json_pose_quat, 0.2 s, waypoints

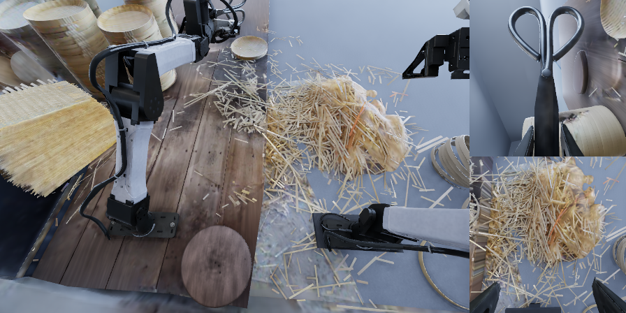R 274 -359 321, 50 -2 -86, -1 -100 1, 92. L 686 159 246, 99 -2 -12, -11 12 -99, 25. Camera -68 20 573, 48 5 -88, 5 -100 -3
{"right": {"position": [0.274, -0.359, 0.321], "rotation": [0.008, 0.966, -0.006, 0.260], "gripper": 0.092}, "left": {"position": [0.686, 0.159, 0.246], "rotation": [0.492, -0.490, 0.564, -0.446], "gripper": 0.025}}

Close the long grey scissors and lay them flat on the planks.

{"left": {"position": [0.717, 0.139, 0.215], "rotation": [0.491, -0.486, 0.573, -0.441], "gripper": 0.000}}
